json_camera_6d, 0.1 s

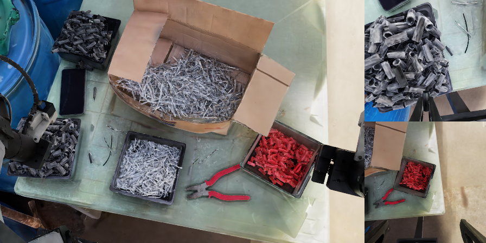R 290 80 596, 11 -6 99, 97 23 -10, 93. L -332 79 812, 12 22 97, 93 30 -19, 10. Camera 896, 0 -39 -92
{"right": {"position": [0.290, 0.080, 0.596], "rotation": [0.226, -0.971, -0.081, 0.968, 0.233, -0.098], "gripper": 0.093}, "left": {"position": [-0.332, 0.079, 0.812], "rotation": [0.337, -0.926, 0.172, 0.933, 0.304, -0.191], "gripper": 0.010}}

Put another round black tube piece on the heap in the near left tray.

{"right": {"position": [0.290, 0.080, 0.596], "rotation": [0.226, -0.971, -0.081, 0.968, 0.233, -0.097], "gripper": 0.093}, "left": {"position": [-0.348, 0.058, 0.821], "rotation": [0.289, -0.951, 0.110, 0.954, 0.276, -0.119], "gripper": 0.007}}
